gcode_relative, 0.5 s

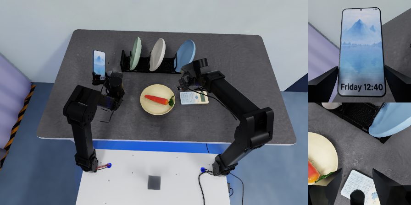R 416 -151 139, 52 26 -81, 50 -86 5, 50. L 465 316 116, 74 67 -8, 46 -58 -67, 75. Camera -99 11 882, 46 0 -89, 3 -100 1

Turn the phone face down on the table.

T1 G91 G1 X0.0 Y0.0 Z0.0 A0.0 B0.0 C0.0 S50.6
T2 G91 G1 X-0.1 Y-0.1 Z0.0 A50.1 B36.2 C13.8 S67.6
